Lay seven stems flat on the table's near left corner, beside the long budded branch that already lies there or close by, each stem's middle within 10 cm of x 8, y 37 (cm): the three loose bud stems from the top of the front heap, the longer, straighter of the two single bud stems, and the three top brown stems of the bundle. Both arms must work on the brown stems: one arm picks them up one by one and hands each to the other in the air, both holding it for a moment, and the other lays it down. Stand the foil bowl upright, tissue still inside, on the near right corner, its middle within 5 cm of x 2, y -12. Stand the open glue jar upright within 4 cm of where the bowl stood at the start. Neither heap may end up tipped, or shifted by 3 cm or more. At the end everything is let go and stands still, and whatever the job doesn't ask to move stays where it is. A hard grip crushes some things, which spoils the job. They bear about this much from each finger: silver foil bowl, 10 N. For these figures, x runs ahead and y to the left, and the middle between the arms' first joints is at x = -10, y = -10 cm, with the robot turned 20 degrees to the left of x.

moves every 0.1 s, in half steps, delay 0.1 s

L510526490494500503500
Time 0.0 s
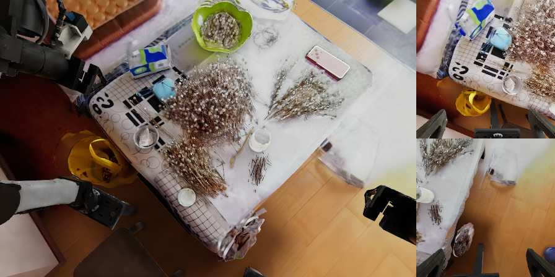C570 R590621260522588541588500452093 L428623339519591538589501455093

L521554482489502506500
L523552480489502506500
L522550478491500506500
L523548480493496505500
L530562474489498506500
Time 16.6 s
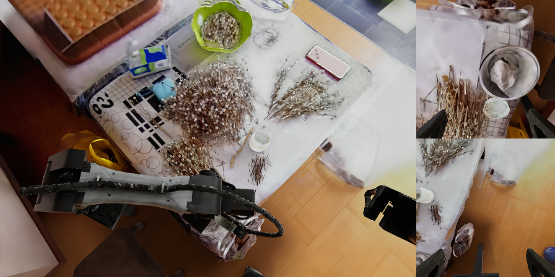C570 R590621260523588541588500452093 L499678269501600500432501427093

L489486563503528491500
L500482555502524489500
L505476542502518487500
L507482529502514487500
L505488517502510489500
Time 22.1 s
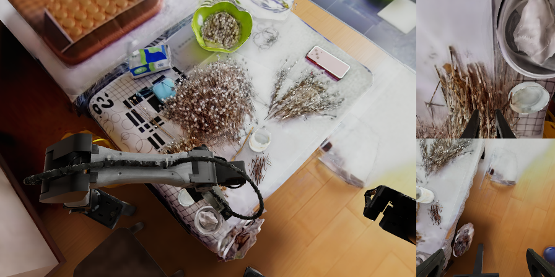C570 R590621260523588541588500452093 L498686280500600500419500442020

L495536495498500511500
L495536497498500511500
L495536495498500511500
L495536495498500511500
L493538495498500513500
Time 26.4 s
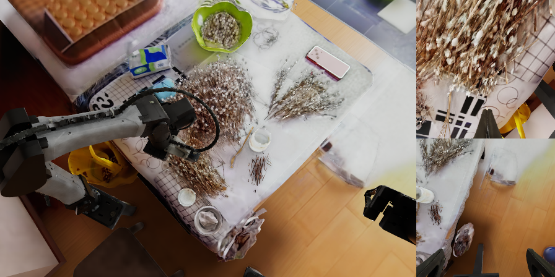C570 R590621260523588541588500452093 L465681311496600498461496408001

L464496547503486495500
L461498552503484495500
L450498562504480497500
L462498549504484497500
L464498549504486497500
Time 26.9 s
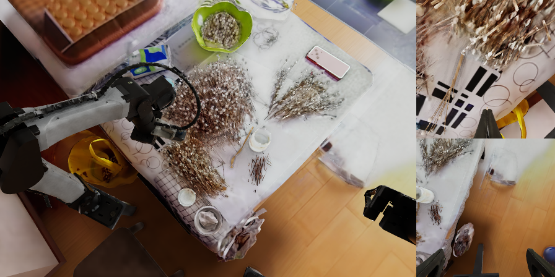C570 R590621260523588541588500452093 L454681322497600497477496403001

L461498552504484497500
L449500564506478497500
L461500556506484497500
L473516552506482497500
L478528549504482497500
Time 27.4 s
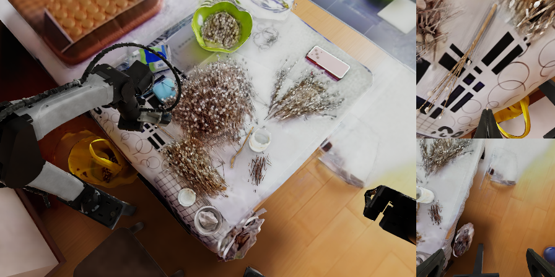C570 R590621260523588541588500452093 L444681330498600497491497400001

L478538549504478499500
L479538540502480500500
L492540526502488500500
L499540516502492500500
L502542512
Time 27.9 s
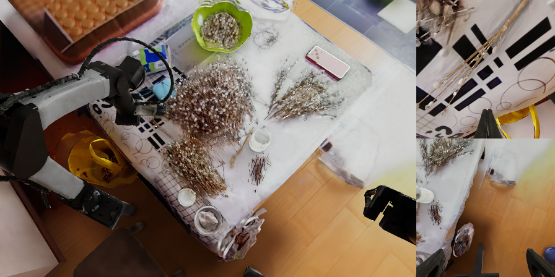C570 R590621260523588541588500452093 L440685336498600498501498400001

L502538512
L504534511
L504530511
L502530510502494500500
L502532510
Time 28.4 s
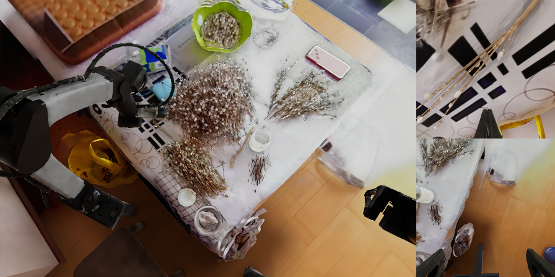C570 R590621260523588541588500452093 L440691336499600499502499400001

L501528508
L501522508
L501516508
L501514506
L501514504
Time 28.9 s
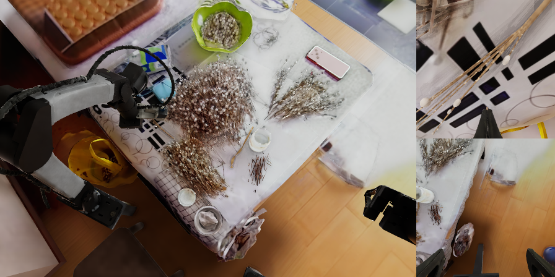C570 R590621260523588541588500452093 L440692337499600499503499400001

L501514504
L501512504
L501512504
L501512504
L501512504
L501512504
L501512504
L501508504
L500502502
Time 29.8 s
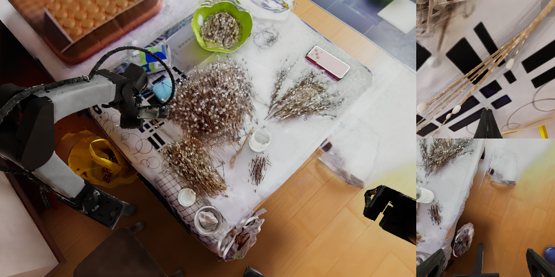C570 R590621260523588541588500452093 L440694337499600499504499400001

hold
hold
hold
L500500502500500500519
L500500500500500500519
L500500500500500500511
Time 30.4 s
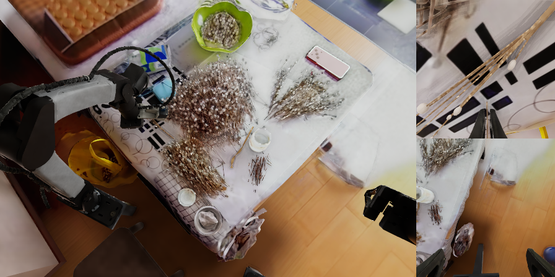C570 R590621260523588541588500452093 L440694337499600499504499400019

hold
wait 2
L500466500500508500500
L502434500500514500500
L518404487502530500500
L532386474504542497500
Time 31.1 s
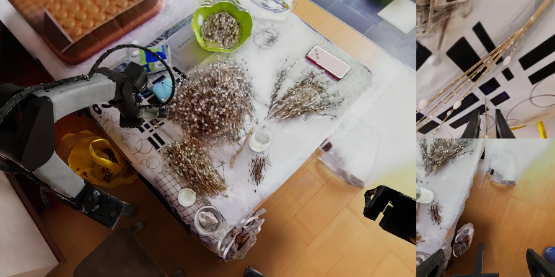C570 R590621260523588541588500452093 L440691337498600498502498400019

L545410447502548498500
L556440429498548500500
L557468421496544501500
L560478424498540500500
L560480428500536498500
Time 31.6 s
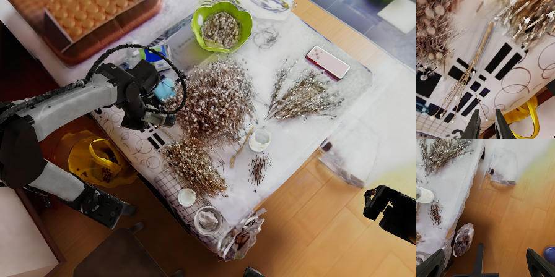C570 R590621260523588541588500452093 L451679329499600500476500403019

L560484426500534498500
L543488444500524498500
L541488444500522498500
L546488441501524496500
L559488431501528496500
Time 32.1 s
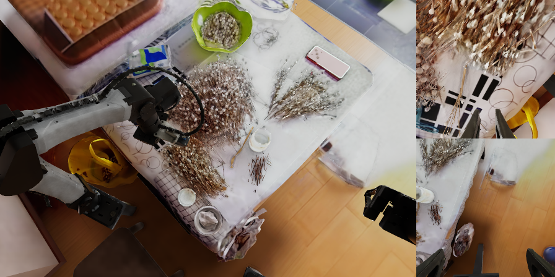C570 R590621260523588541588500452093 L463678317499600500455500410019

L547488445501522496500
L548488449501522496500
L556488449501522496500
L568488439501528496500
L558488451501524496500
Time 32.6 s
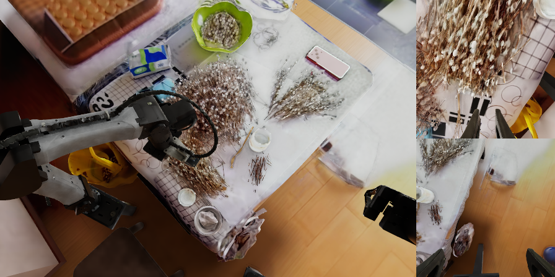C570 R590621260523588541588500452093 L473678305500600501440501420019

L554492452501522496500
L558492451501522496500
L571492441501528496500
L558492451499524496500
L555496456499522496500
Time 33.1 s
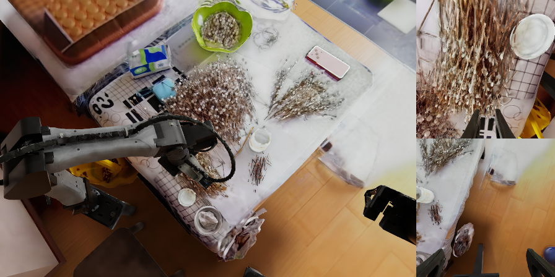C570 R590621260523588541588500452093 L483678296501600501429501430019

L551500458500520498500
L555502456500522498500
L551502454500522498500
L539498467501518496500
L531504478501514496500
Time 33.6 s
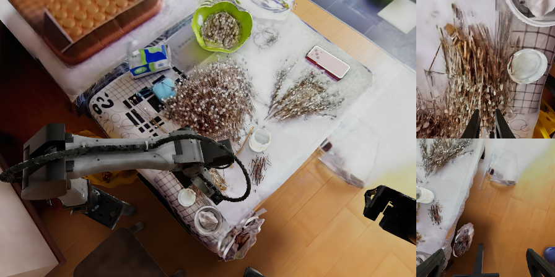C570 R590621260523588541588500452093 L492680288501600501421501439019

L526508485501514496500
L526512489501514496500
L527510491501514496500
L527508491501512496500
L527508491501512496500
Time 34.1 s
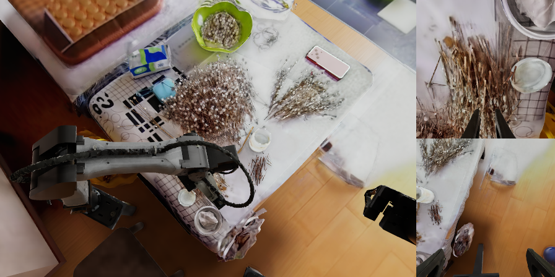C570 R590621260523588541588500452093 L494683287501600501418501442019

L526508489501514494500
L525504489501512494500
L521498490501510494500
L517498491499508496500
L513498492500508498500
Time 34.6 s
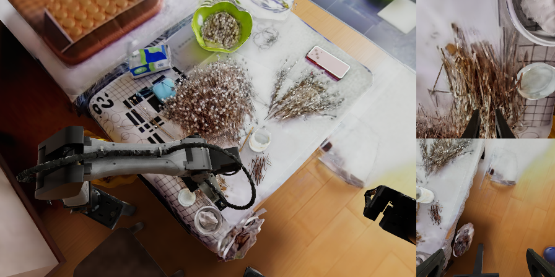C570 R590621260523588541588500452093 L496685286502600501417502444019

L513496492500508498500
L513496492500508498500
L513494492499508496500
L513494492499506496500
L513494492499506496500
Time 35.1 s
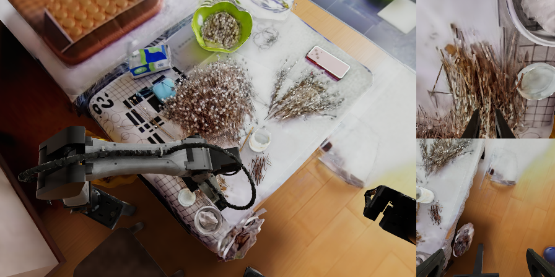C570 R590621260523588541588500452093 L496685286502600501416502445019

L513494492499506496500
L512494490499506496500
L510494490500506498500
L510494490500506498500
L511494492500506498500
L511494492500506498500
L510494490500506498500
L510494490500506498500
L511494492500506498500
L510494490500506498500
L511494492500506498500
L511494492500506498500
L510494490500506498500
L510494490500506498500
L510494490500506498500
L510494490500506498500
L511494492500506498500
L509494492500506498500
L505498495
L501500496
L501500496
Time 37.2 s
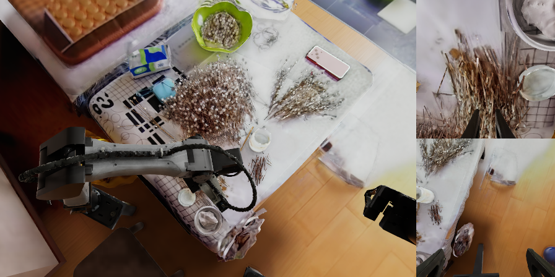C570 R590621260523588541588500452093 L497684286503600501416503446019

L499504494
L497508492498502502500
L495510493
L495514493499502504500
L493518493499502506500
L493522493499502506500
L493522493499502506500
L493520495499502506500
L491522496499502508500
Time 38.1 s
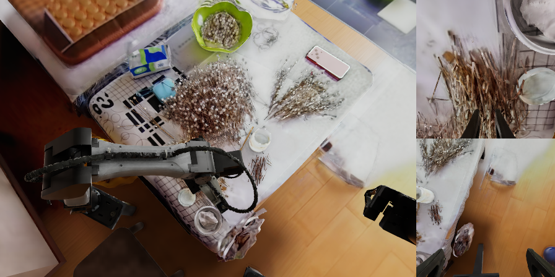C570 R590621260523588541588500452093 L497687285500600501415500447019

L491522496497500509500
L491522496499500508500
L489524496497500509500
L500500500500500500500
L500500500
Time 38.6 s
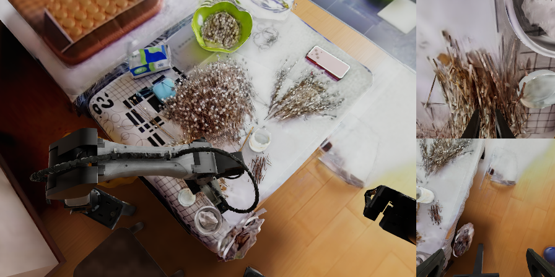C570 R590621260523588541588500452093 L496688285498600500415499447019

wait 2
L500500500500500500495
L500500500500500500495
L500500500500500500494
L498502500500500500495
L498502500500500500495
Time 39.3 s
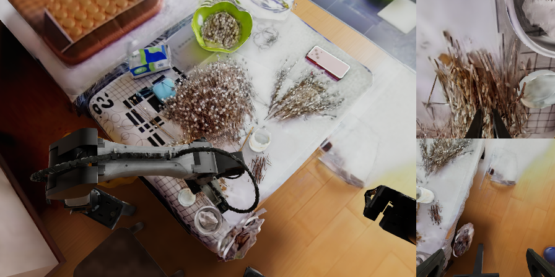C570 R590621260523588541588500452093 L497688285499600500415499447012

L498502500500500500495
L498502498500500500495
L498502498500500500495
L496504499
L496504499
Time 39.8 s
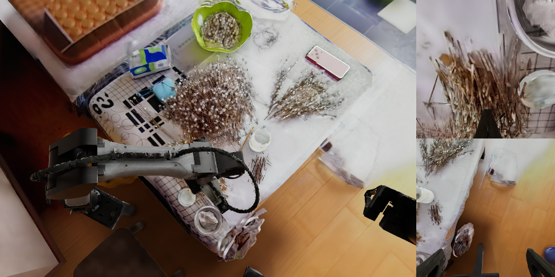C570 R590621260523588541588500452093 L497688285499600500415499447001

L496504499
L496504499
L491478506500492502507
L484454511500484502500
L463450531500476502500
L444448549500470500500
L430450565500464498500
L444464549500472500500
L445476544500476500500
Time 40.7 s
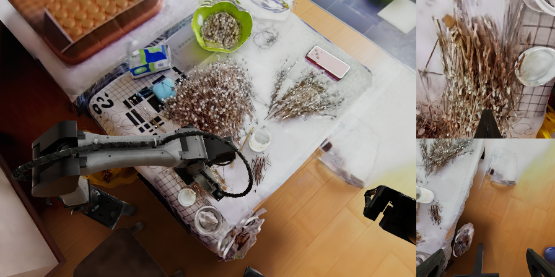C570 R590621260523588541588500452093 L489682294498600500426499433001

L441486545500476500500
L431486555500470500500
L448482552501474496500
L452480551501474496500
L448482552501474496500
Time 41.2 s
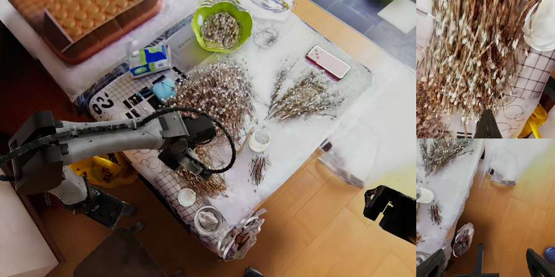C570 R590621260523588541588500452093 L477682303496600499437497423002

L440484560501470496500
L448484550503476495500
L452484549503478495500
L448486550503478495500
L440486560503474495500
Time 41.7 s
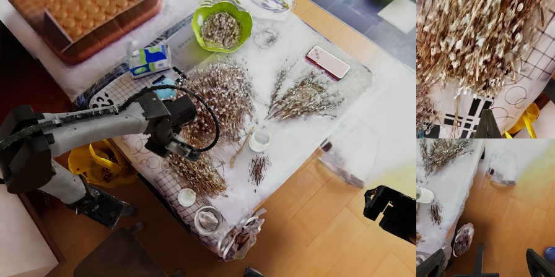C570 R590621260523588541588500452093 L467682313496600498452497412002

L448486552503478495500
L452484549503480495500
L448486552503480495500
L437486558504476497500
L448486548504480497500
